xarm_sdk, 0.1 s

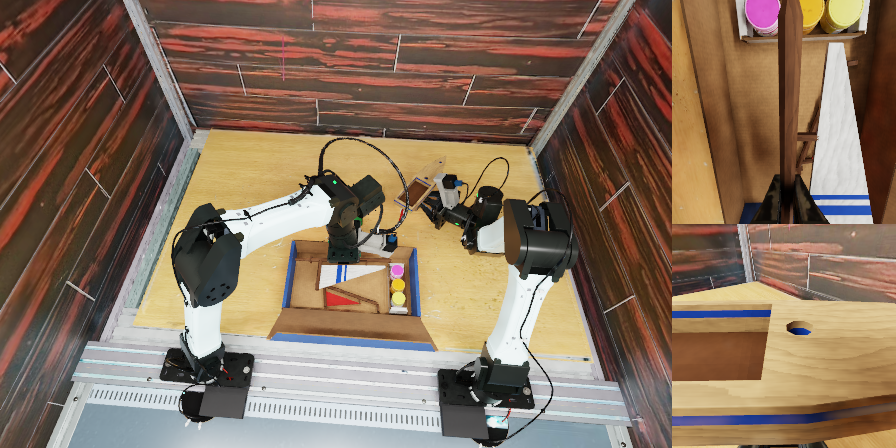R 465 -180 90, 56 81 -16, 82 -57 -2, 20. L 245 6 121, 0 -17 -99, -100 2 0, 8. Camera -159 16 883, 55 3 -84, 7 -100 1
right.set_servo_cartesian([464.8, -180.1, 90.0, -173.1, -80.6, 48.1])
right.set_gripper_position(184)
left.set_servo_cartesian([245.0, 6.3, 120.9, -179.9, -9.5, -91.2])
left.set_gripper_position(78)

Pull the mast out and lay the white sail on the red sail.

right.set_servo_cartesian([466.5, -182.3, 95.3, -176.1, -81.0, 50.6])
right.set_gripper_position(58)
left.set_servo_cartesian([233.2, 13.1, 112.9, -180.4, -4.2, -89.8])
left.set_gripper_position(0)
